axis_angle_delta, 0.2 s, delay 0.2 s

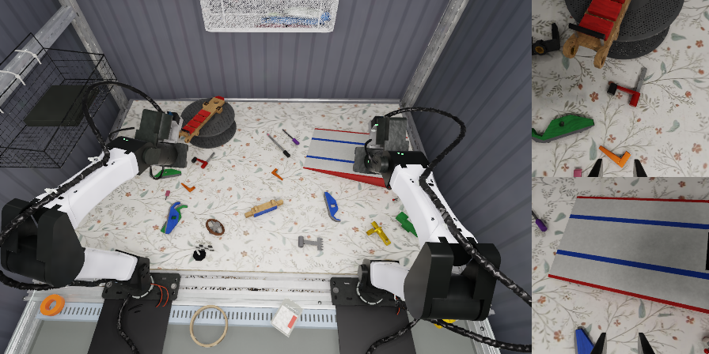R 322 -304 163, 65 0 -76, -5 -100 -5, 22. L 341 230 148, 61 -7 -79, -11 -99 1, 22. Camera -189 -47 818, 56 3 -83, 3 -100 -1

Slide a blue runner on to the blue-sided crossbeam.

right position: -5.3 0.7 1.9; rotation: -0.15 0.97 0.20 11.5; gripper: 2.2
left position: -5.7 -0.5 3.1; rotation: 0.15 0.98 -0.11 9.4; gripper: 2.2
